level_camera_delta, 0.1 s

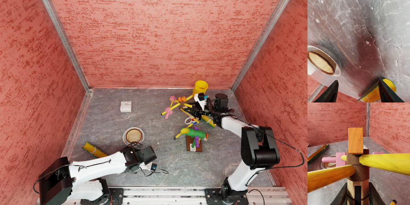R 192 685 524, -94 16 31, 32 5 95, 28. L -102 814 278, -13 89 43, -27 39 -88, 63. Camera 883, 1 77 63, 100 -1 0

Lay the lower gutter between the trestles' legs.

R500500500500500500472 L472501478481511521501
